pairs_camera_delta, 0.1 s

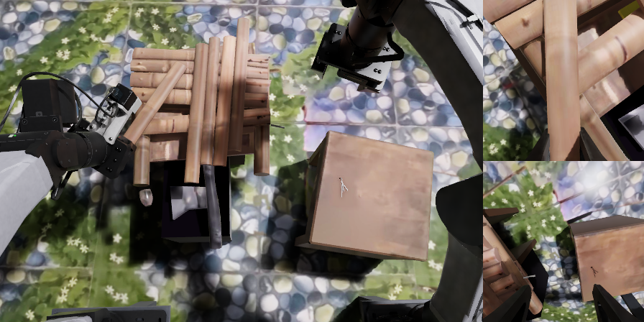R 176 -144 590, 4 20 98, 92 37 -12, 65. L -223 -29 650, 22 -10 97, 86 49 -14, 27. Camera 943, 1 -28 -96

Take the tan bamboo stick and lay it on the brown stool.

R: rotation rx=+0.1 ry=+0.0 rz=+0.0 grip=-1 | L: position x=+8 y=-7 z=-28 rotation rx=-0.1 ry=+0.0 rz=+0.0 grip=-27
